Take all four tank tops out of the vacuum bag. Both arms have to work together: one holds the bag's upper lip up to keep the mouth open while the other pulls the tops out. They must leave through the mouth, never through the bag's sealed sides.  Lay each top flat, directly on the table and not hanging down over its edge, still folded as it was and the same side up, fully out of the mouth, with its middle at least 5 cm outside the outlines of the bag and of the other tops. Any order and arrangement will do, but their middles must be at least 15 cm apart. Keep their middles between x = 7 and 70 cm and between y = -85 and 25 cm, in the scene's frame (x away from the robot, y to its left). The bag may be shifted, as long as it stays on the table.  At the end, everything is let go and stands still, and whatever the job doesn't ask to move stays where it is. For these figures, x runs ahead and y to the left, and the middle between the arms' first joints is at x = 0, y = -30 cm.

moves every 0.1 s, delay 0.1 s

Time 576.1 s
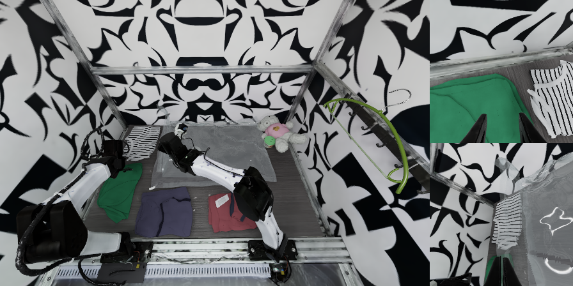C551 R437646370447538576568573511001 L371666346441572537528475593035

R477553509510510479499 L509495507502523496500
R478554508510511478499 L512500511502517497500
R481554507509510478499 L511502512503512498500
R485555505508510478499 L509501511504508499500
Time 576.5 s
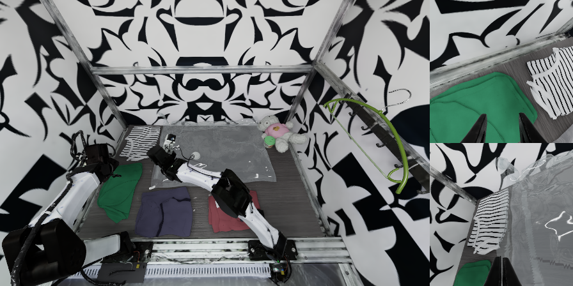C551 R426664371459541582581557512001 L370664344451575545543475587035

R493549504505509481499 L507500509505506499500
R498543504504508484499 L506498510505505499500
R502537503502506487499 L505496509505504499500
R502534502502506488499 L503494508505503500500
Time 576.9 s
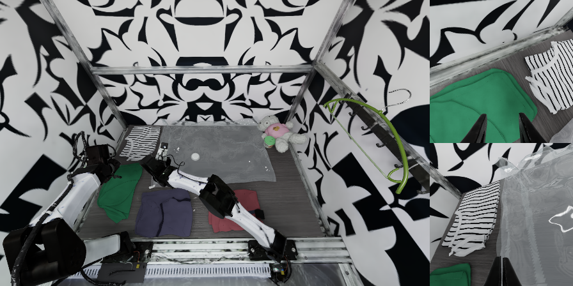C551 R421679372470542586589544510001 L371665344454575547546475585035

R503526501501505491499 L501495505504502500500
R503520499501504492499 L501498502
R505515497500503493499 L500499501
R505510498501502495499
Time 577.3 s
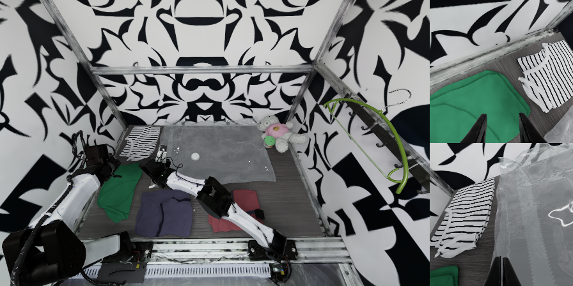C551 R421684373474542587592539509001 L372664346455573552548471583035

R504510499501502496499
R504510499500502496499
R504510499500502496499
R503510498500502497499
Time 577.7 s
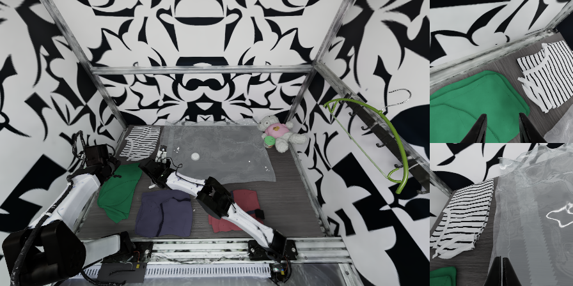C551 R421684373475542587592538508001 L372664346455573552548471583035

R502508499
R501504499
hold
hold
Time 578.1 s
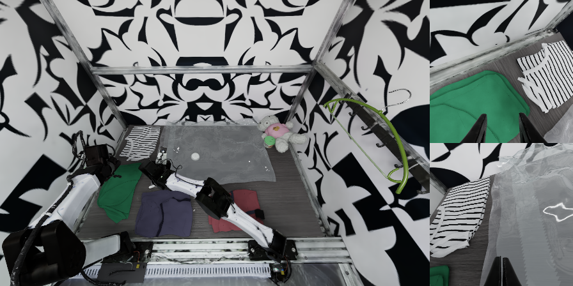C551 R422687373478543588593535507001 L372664346455573552548471583035

hold
hold
hold
hold
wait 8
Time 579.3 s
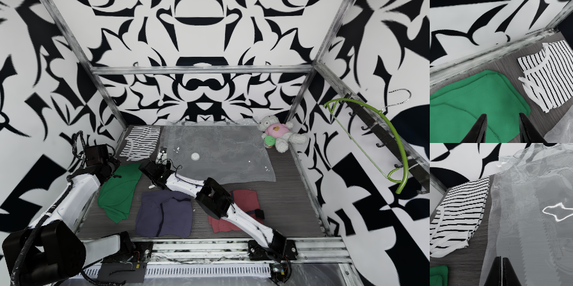C551 R422687373478543588593535507001 L372664346456573551548471583035

hold
R499499500500499500540
R499499500500499500540
R500499500500500500534
R500499500500500500511
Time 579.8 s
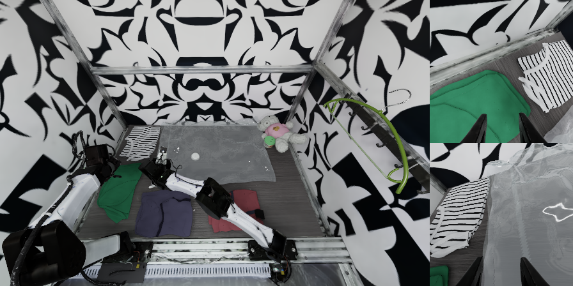C551 R422687373478543588593535507042 L372664346456573551548471583035

R499499500500500500505
hold
hold
R501503500
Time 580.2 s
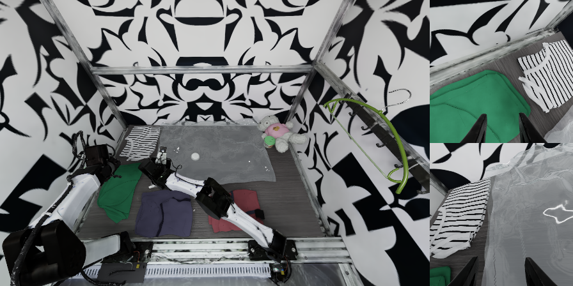C551 R422686373477542588593536507049 L372664346456573551548471583035

R501504500
R501504500
R505492494
R509481489
R519462482
